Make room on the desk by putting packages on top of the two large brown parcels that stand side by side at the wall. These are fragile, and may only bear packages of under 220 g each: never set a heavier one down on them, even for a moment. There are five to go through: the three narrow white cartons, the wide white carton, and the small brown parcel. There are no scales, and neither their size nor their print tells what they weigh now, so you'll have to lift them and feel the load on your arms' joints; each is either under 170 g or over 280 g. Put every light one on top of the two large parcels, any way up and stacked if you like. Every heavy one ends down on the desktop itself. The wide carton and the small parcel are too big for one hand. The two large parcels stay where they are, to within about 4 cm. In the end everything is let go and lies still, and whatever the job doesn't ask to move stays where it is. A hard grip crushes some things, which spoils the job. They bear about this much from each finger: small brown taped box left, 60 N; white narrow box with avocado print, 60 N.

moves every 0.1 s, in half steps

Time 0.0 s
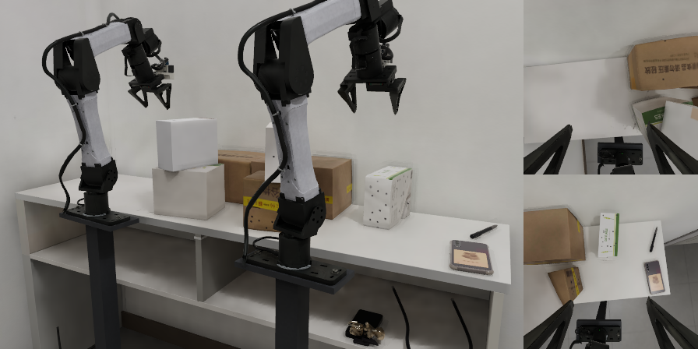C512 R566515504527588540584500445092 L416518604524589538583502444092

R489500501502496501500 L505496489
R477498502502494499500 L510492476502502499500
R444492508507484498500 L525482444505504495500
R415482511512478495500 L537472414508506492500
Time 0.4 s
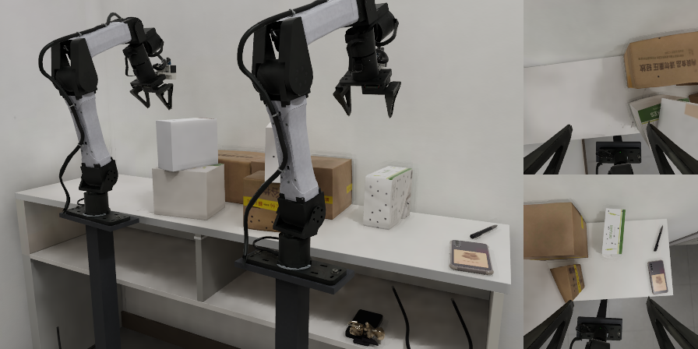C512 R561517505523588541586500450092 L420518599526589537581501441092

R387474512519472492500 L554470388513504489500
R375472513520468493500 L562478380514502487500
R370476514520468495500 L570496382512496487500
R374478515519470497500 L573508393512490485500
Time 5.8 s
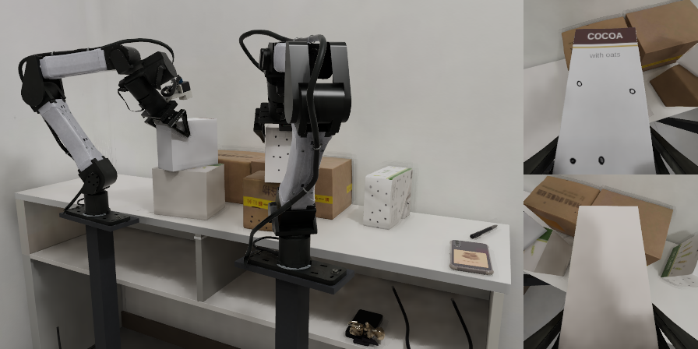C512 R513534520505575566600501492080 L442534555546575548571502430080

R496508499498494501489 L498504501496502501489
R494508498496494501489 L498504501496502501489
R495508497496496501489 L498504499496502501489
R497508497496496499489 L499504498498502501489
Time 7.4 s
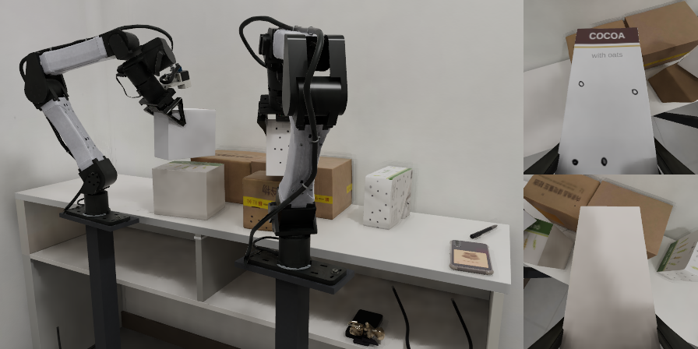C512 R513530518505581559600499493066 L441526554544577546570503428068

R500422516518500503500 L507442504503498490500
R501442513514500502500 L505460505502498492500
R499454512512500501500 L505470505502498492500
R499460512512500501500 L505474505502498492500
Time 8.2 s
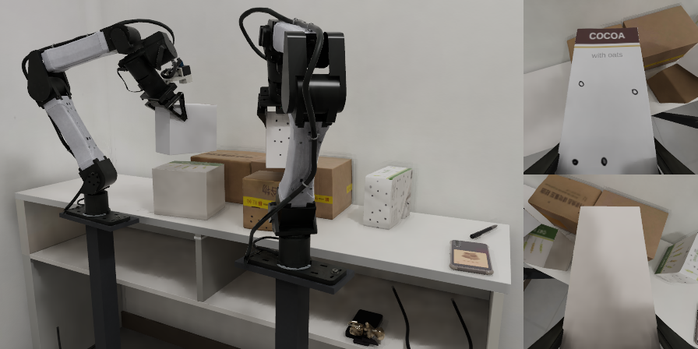C512 R513526519505580560600499493066 L442523554544577546570503428068

R501460511514502502500 L503474505502498492500
R501460511514502502500 L503474505502498492500
R501460511514502502500 L503474505502498492500
R501460511514502502500 L503474505502498492500
R502466509512502503500 L503474505502498492500
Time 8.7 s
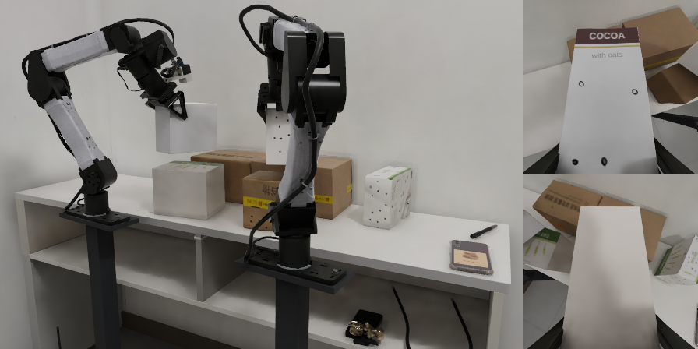C512 R512524519505578562600499493067 L442522554545577546570502428068

R500476506508502502500 L503480505502498494500
R499486504 L501488504
R499490502 L499494504
R501494502 L498496506
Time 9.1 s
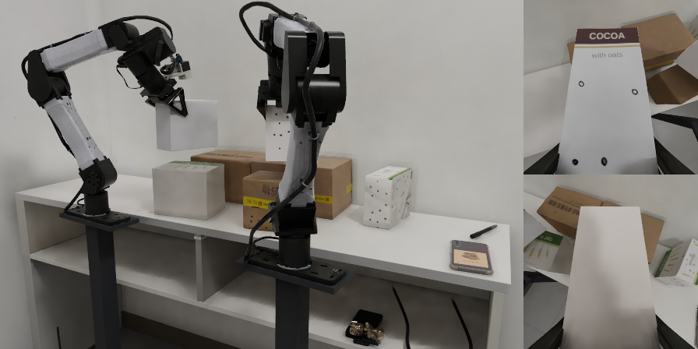C512 R512522520504577564600500493067 L442520554546576546570500428068

R501494502 L501496504
R499494502 L501496504
R499494502 L501496504
R499494502 L501496504
R499494502 L501496504
R499494502 L501496504
R501494502 L499496504
R501494502 L499496504
R501494502
R499494502
R499494502
R499494502
R499494502
R499494502
R513492499504502501500 L503508511502496501500
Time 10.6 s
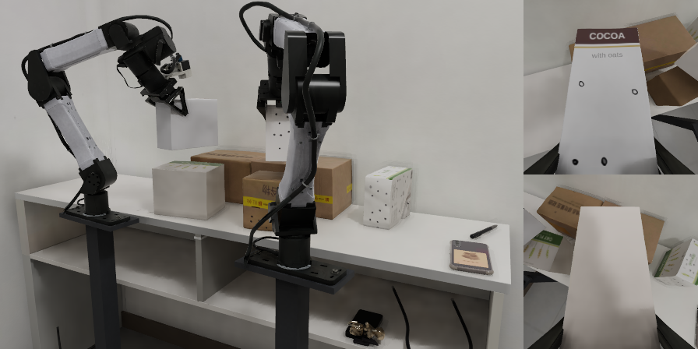C512 R513522520504577564600500493067 L442520555546575547571501429068

R524490496505504503500 L509514523501494502500
R555492487505506503500 L521524553501490504500
R576492478506506502500 L528536575498490508500
R600496474504506501500 L535546596497490512500
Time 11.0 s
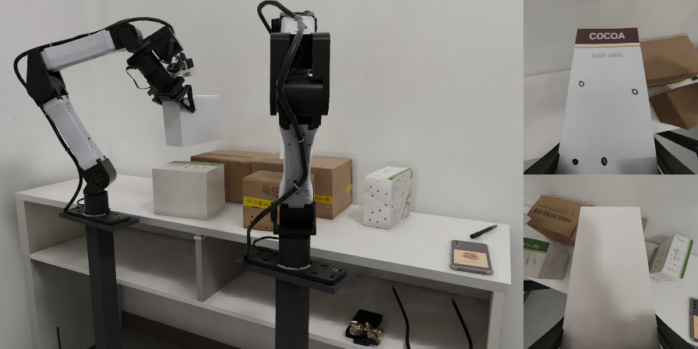C512 R525520518511576565598501482067 L446519567543572554579499439068

R608504474502502501500 L543550604495494513500
R612510475499498502500 L552544609493496511500
R607510478501492502500 L556536610492496506500
R605508484503488505500 L558530602493498502500
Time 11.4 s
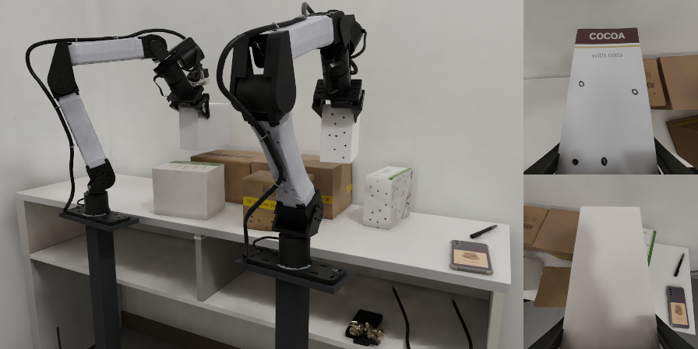C512 R547521512519576562595501469067 L452524587533574558586502448068

R605498486506488502500 L559520598495496497500
R606492488508490500500 L545534572494500498500
R610494489510492501500 L533550548492500500500
R615494488510494501500 L521554516492504500500
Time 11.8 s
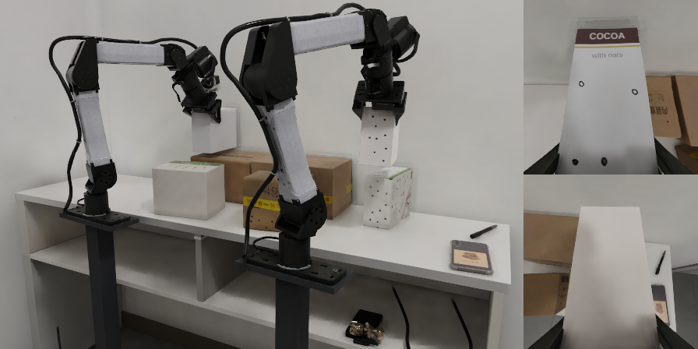C512 R573522506523577560593501463067 L459530604529575560589503454068

R619496487510496501500 L511558497492506500500
R611506496511498499500 L504556485489508501500
R605516502513502497500 L503548482489508501500
R577560516509504504500 L505522487492506500500
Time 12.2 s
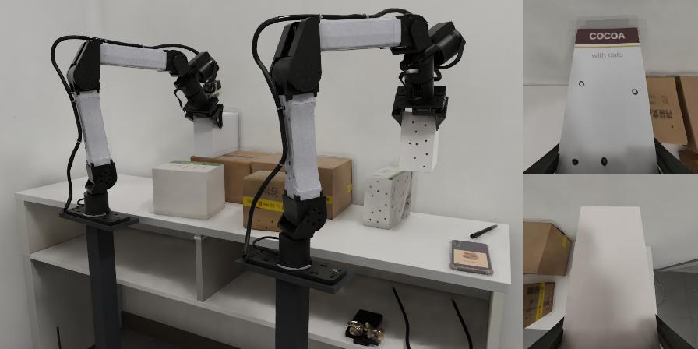C512 R592525504528576559591499458067 L459533604529574560589503454068

R556598525506508510500 L508508492494506498500
R530634535504510516500 L508506492494506498500
R517662538501514521500 L508506492494506498500
R510664542499516520500 L508508492495506497500
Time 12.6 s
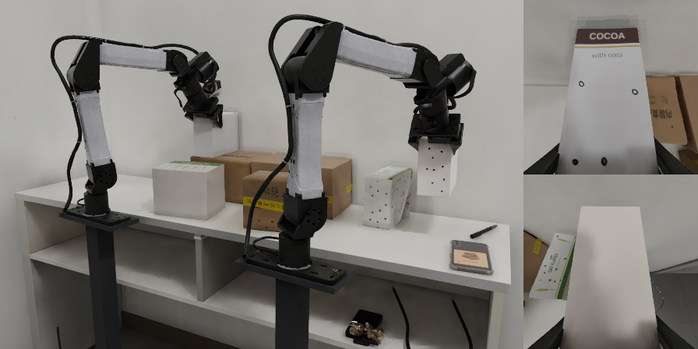C512 R606543509535573559588496452067 L459533604529574560589503454068

R504658540499516520500 L508508492495506497500
R497638526499514520500 L508508492494506498500
R492624516499512518500 L508508492494504498500
R482604506499508518500 L508508492494504498500
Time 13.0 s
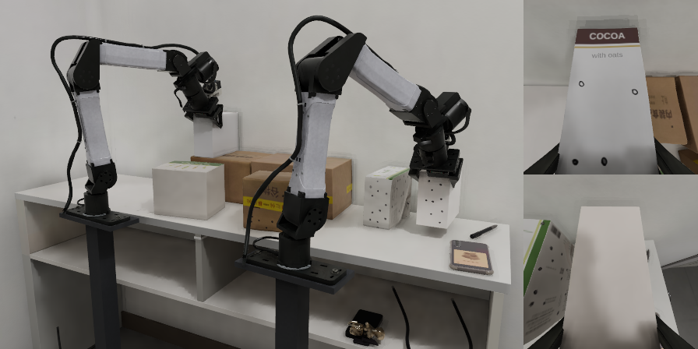C512 R609560513537574556584498446067 L459533604529574560589503454068

R473590501497504518500 L508508492494506498500
R469570498498502516500 L508508492494506498500
R471556499498500514500 L508508492494506498500
R481532501499498510500 L508508492494504498500
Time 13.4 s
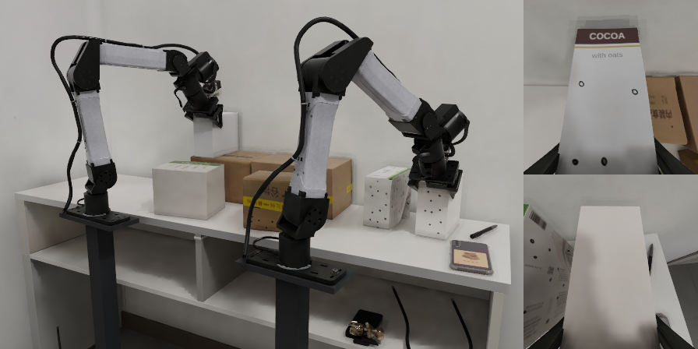C512 R609567513538575554583499444067 L459533604529574560589503454068

R491512502500498506500 L508508492495504497500
R491512502500498506500 L508508492495504497500
R491512502500498506500 L508508492494504498500
R491512502500498506500 L508508492494504498500
R491512502500498506500 L508508492494504498500
R491512502500498506500 L508508492494504498500
R491512502500498506500 L508508492494504498500
R491512502500498506500 L508508492495504497500
R491512502500498506500 L508506492497504497500
R491512502500498506500 L506506493
R491512502 L506506493
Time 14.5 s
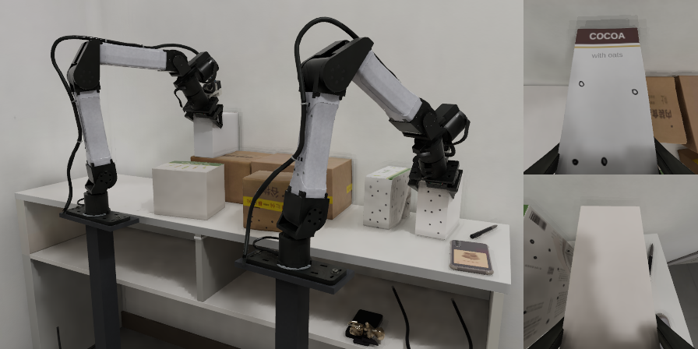C512 R609567513537575555583500444067 L459533604529575560589502454068

R491512502 L506506493
R491512502 L506506493
R491512502 L506506493
R491512502 L506506493
R491510502 L506506493
R492510500 L504506493
R491510502 L502508494
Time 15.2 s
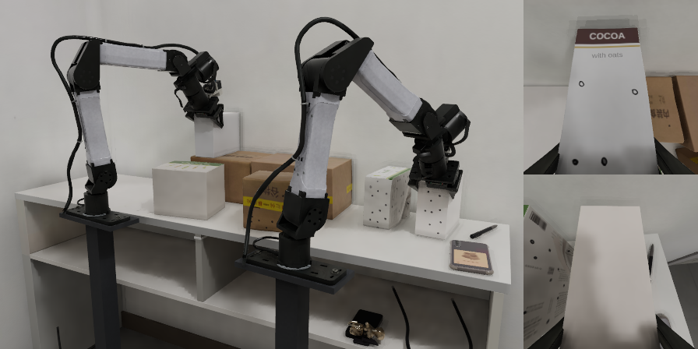C512 R609567513537575555583500444067 L460533604531575559588501453068

R491510502 L501508496
R491510502 L499508496
R491510502 L499508496
R491510502 L499508496
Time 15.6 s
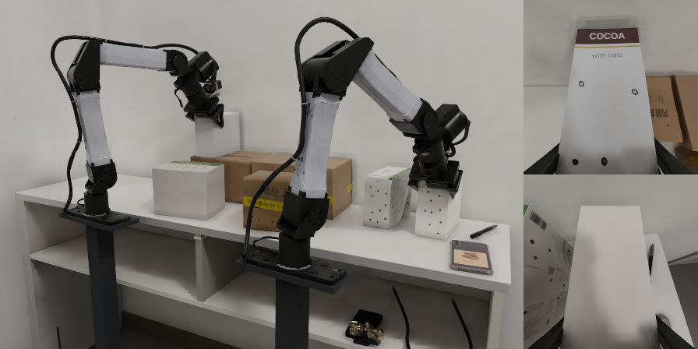C512 R609567513537575555583500444067 L461533604531575558588500452068

R491510502 L499506498
R492510500 L497508497
R492510500 L497506497
R494508500 L497506497
R494506500499498502526 L497506497499500502525
R494504500499498502526 L497504497499500502525
R496494499500500500514 L495502497499498502514
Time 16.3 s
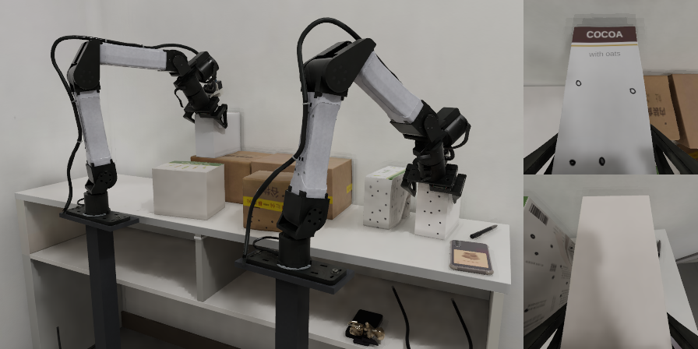C512 R607569514533576555584504445091 L461533603533575557587499451091

R503480497 L493500496
R504452493500502494500 L486496484
R505424489500502492500 L476490471
R496386491502498484500 L463480451
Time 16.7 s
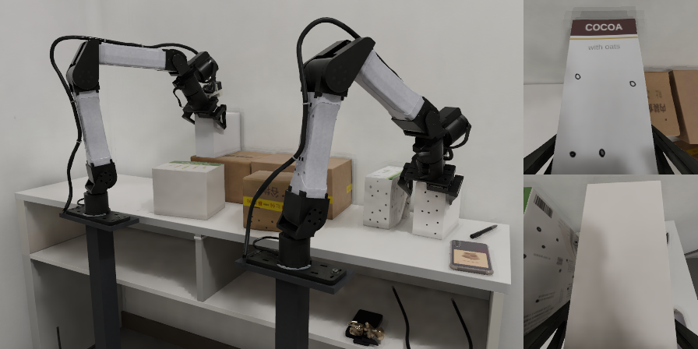C512 R605569513528580554584508446091 L460534602532577556587500451091

R487356495504492476500 L455470435504496501500
R454358511506476469500 L447472433506496502500
R423376526505462464500 L447478441508498502500
R377414544503444464494 L449498464513508505500
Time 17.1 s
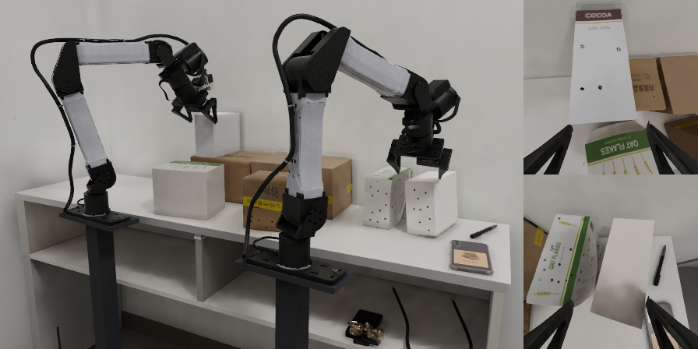C512 R594552515525577558590503457090 L454528589536576554584498447091

R349442550503434466494 L452514486516520508500
R331468545500432467489 L453530496523536514500
R332476543498432468490 L454538494524552519500
R334476542498432467494 L445540480526560521494
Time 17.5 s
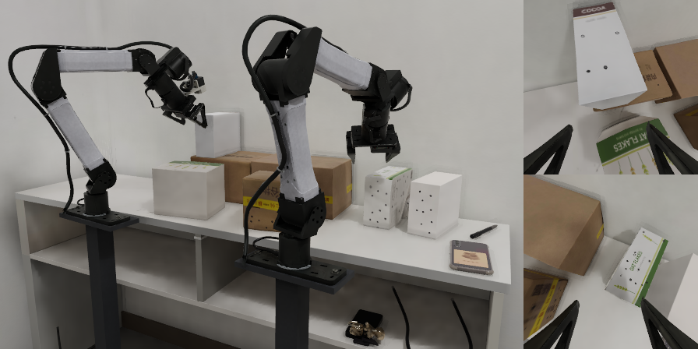C512 R565547525508574566600493496077 L447531588544571555574506433090

R339476541500432467500 L446538463525568523494
R342480537500436467500 L447534451527572522489
R346482535498438467500 L451534450528574520490
R349484533499440465500 L451536448528574520494
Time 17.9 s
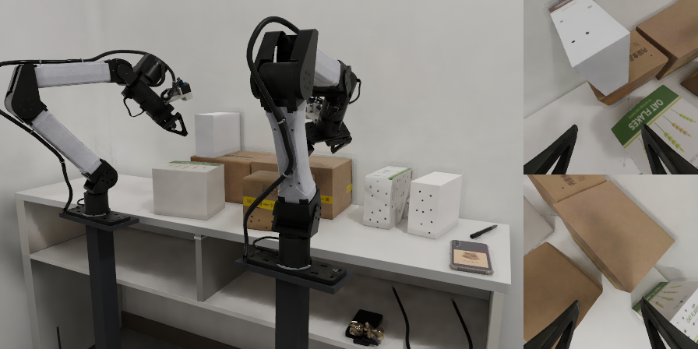C512 R533545534486575565591484538076 L437535582556568548549521415077

R356480537501442465500 L452538444526576519500
R360470544505442464500 L455536441526578519500
R364466554509444465500 L460534440527582517500
R364468556509444467500 L466518441527584515500
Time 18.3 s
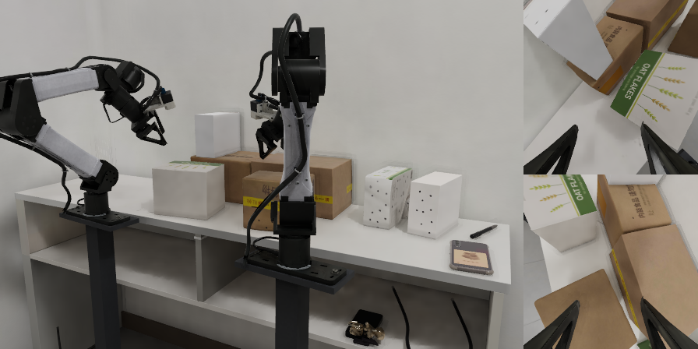C512 R504544540470579554567476571076 L426540574562570536518532407077

R363468557510442468500 L473500445530588512500
R371472558512446470500 L488486458532582504500
R380478556513448472500 L502472478535574499500
R413492548514462477500 L513486489532556496500
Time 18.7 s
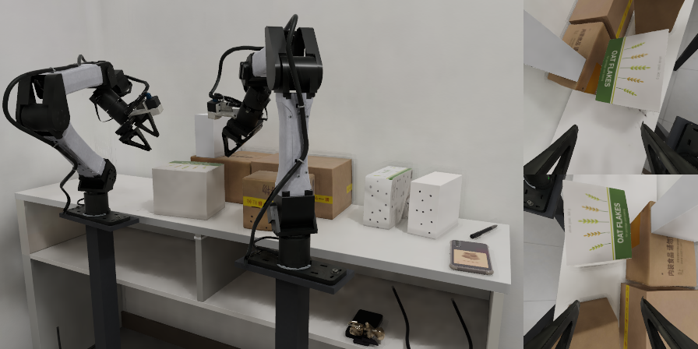C512 R478544548462583541537473589076 L422542568567572520485539409077

R441504543515474481500 L516504496524540496500
R477508531514488485500 L513514497513522497500
R494502530517496490500 L512524495504512499500
R506488524517502492500 L506522493
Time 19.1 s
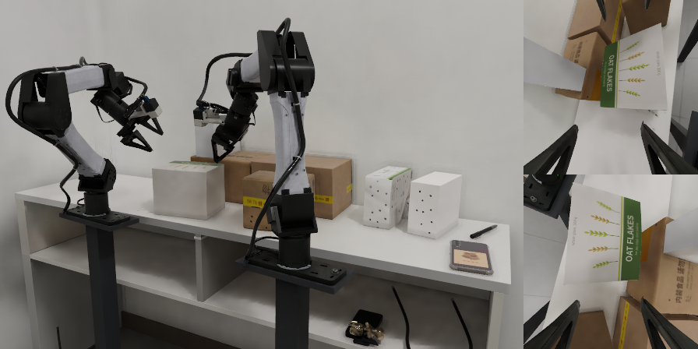C512 R472548551461583539527470592076 L423542569570569519475548416077

R511486515514502493500 L503516490
R512490511510502492500 L503512490
R512490511510504492500 L503512490
R512490511510504492500 L503512490
R512490511510504492500 L501512490
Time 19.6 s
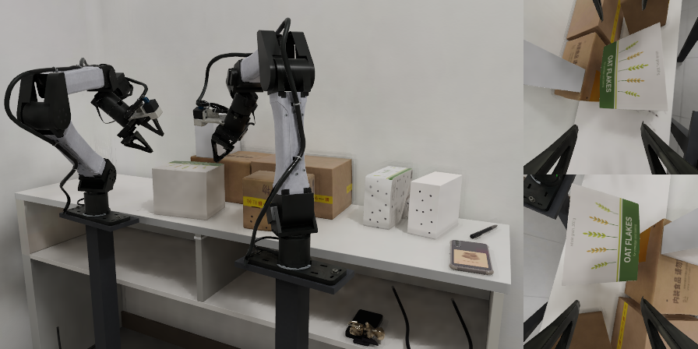C512 R471548551461583539527470591076 L424543569570569518475549416077

R512490511510504492500 L500512492
R512490511510504492500 L500508494
R512490511510504492500 L502508494
R512490509508502494500 L502508494
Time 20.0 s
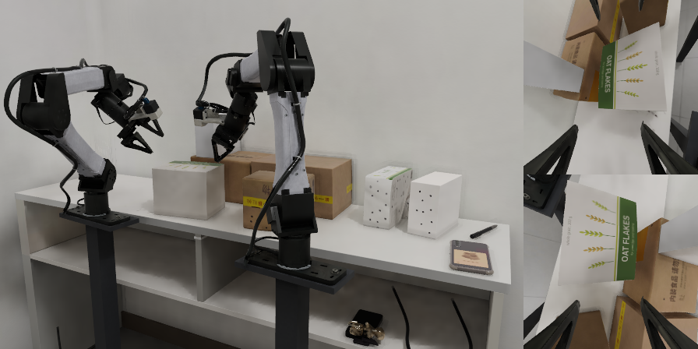C512 R472548552463583541527467591076 L424543569570569518474548416077

R509492504507502496500 L500508494
R506490502 L500506494
R504492501 L500506494
R503492497 L500506494
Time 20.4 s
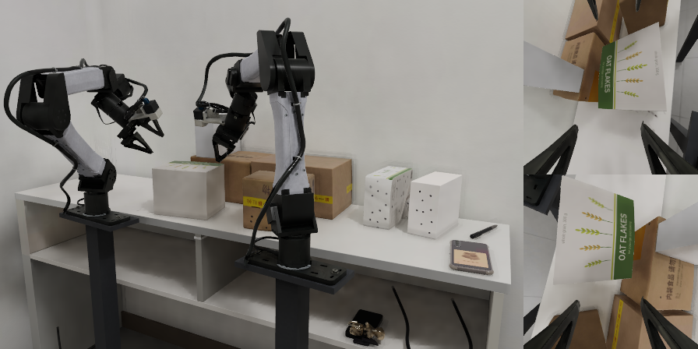C512 R473548553464583543527466590076 L424543569570569518474548416077

R503492497 L502506494
R503492497 L500506494
R503492497 L502506494
R503492497 L501506496
R503492497 L499506496
R503492497 L499504496
R501492496 L501504496
R501492498 L501504496
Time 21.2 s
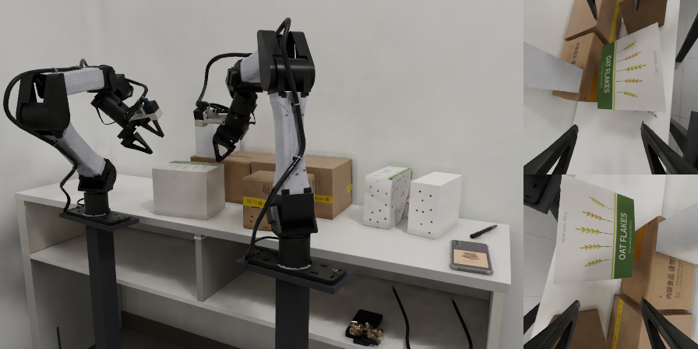C512 R473548553464583543527465590076 L424543569570569518474548416077

R501492498 L499504496
R501496498 L499504496
R501496498 L501504496
R501496498 L501504496
R501496498 L499504496
R501496498 L499504496
R501496498 L499504496
L499504496
L501504496
R501510496 L499516496
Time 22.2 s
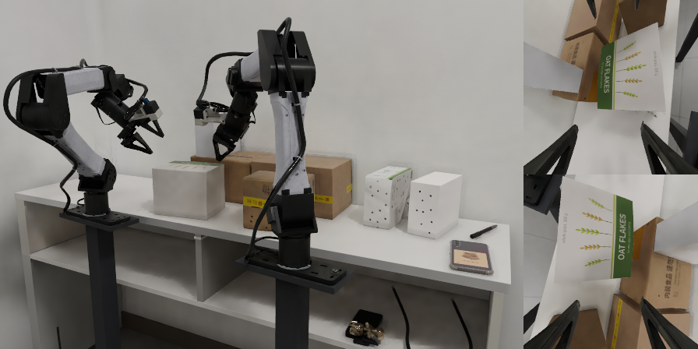C512 R473547553464583544527465589076 L424543569570569518474548416077

R500524494498502499500 L499528496496500499500
R498556491 L501556498
R496578493496504501500 L504574501501504498500
R494598492494506500500 L505592495
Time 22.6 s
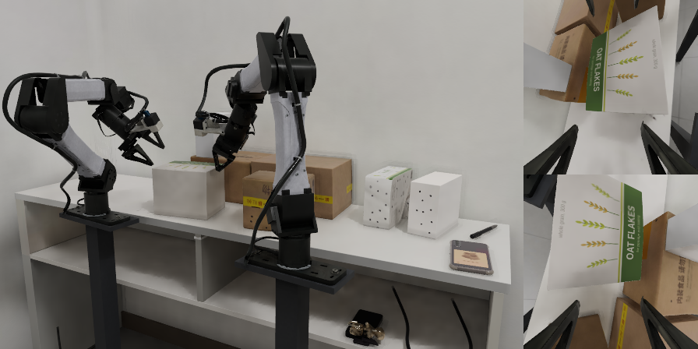C512 R472555552464582545527463589076 L424554568571569516474547416077

R489604493492506500500 L510598494498502501500
R484592498490506497500 L515582491
R481584501488504497500 L518564488495496503500
R470554505491500502500 L518534488494496500500
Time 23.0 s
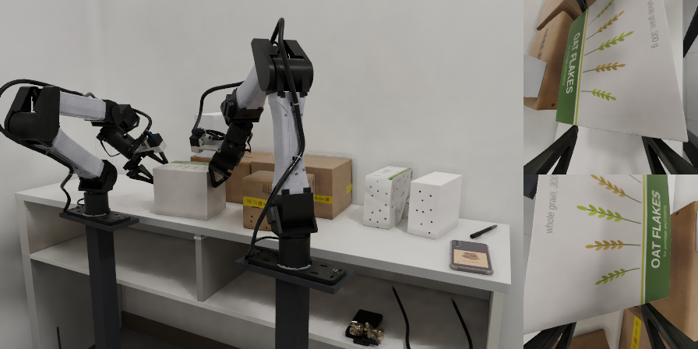C512 R470566553464581546528462588076 L427566568572568516471550418077

R462526505494498507500 L519516484488498497500
R441506497494488515500 L524504473484504490500
R422496490494480521500 L528494464484512483500
R410490487495476528500 L529488458483516479500
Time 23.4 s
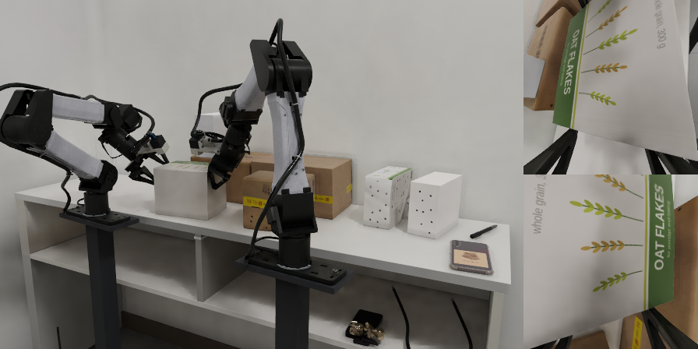C512 R470566553466581547529461588076 L428566568571568518473550418077

R399484484494470530500 L534482455481520477500
R398466486498470531500 L536466458484522473500
R397448490500470533500 L537448460487522472500
R397426490502470533500 L537430460487522472500
R397406490504470534500 L539412463487522472500
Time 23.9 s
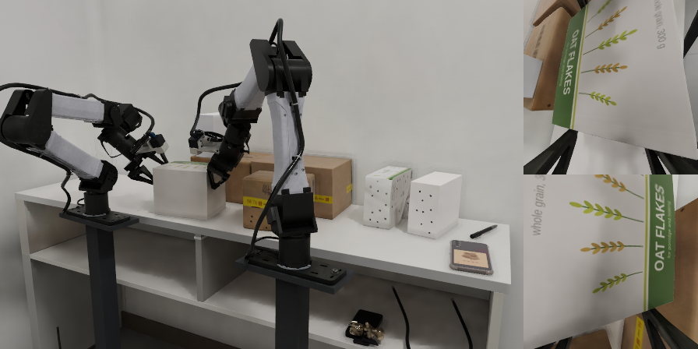C512 R469566552466583545528464589076 L428566566570569516472547416077

R400390495506472533500 L541400469489522470500
R402380497510472534500 L542394472492522469500
R404388496512472534500 L544404472494520467500
R402398495512472534500 L544414472494522467500
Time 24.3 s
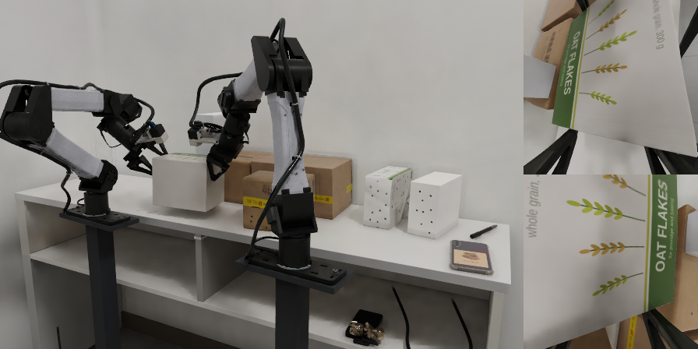C512 R469560552466583544529465589076 L428559566570570515472546416077

R403410493509472535500 L543428470492522469500
R401418493509470535500 L541434469492522469500
R401422491509470535500 L541440469492522469500
R401422491509470535500 L542442467492522467500
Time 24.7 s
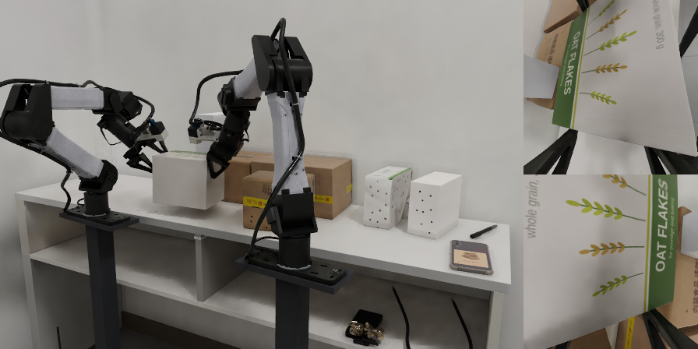C512 R469559553466583544529465589076 L428558567570570515472546416077

R401422491509470535500 L543442470492522467500
R401422491509470535500 L543442470492522467500
R401422491509470535500 L542442467492522467500
R401422491509470535500 L542442467492522467500
R401422491509470535500 L541442469492522467500
R401422491509470535500 L543442470492522467500
R401422491509470535500 L543442470492522467500
R401422491509470535500 L542442467492522467500
R401422491509470535500 L542442467492522467500
R406440494508472533500 L541456469492520469500
R410456495507474531500 L539472471491520471500
R411478493505474530500 L539490469491520471500
R409502491502472532500 L538506466491520471500
R410522487498472531500 L535516460489520472500
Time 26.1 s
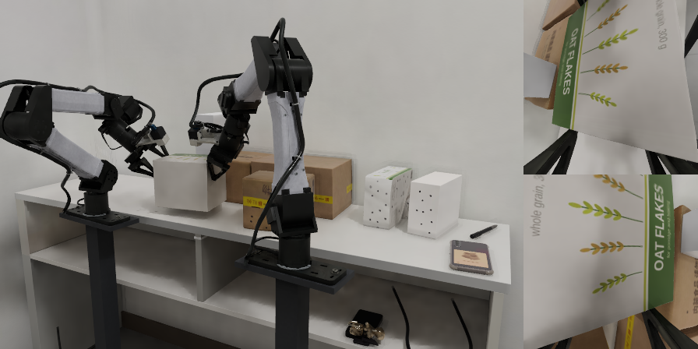C512 R469561553467582546529462588076 L428562568570569517473548417077

R411532485494472530500 L533518459486520474500
R411522483494474530500 L531506459486520476500
R413512484495474528500 L533494461488520476500
R413498484495474528500 L533484461488520474500
